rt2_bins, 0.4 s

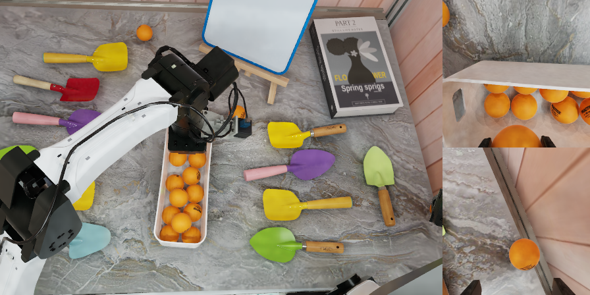R 187 -548 91, 45 -28 -85, -35 -93 12, 54. L 321 -18 124, 9 -9 -99, -99 6 -10, 39. Camera -4 0 856, 38 -10 -92, -4 -100 9

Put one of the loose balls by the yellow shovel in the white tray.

0 127 126 112 128 126 127 106 128 128 128 128 129 128 158
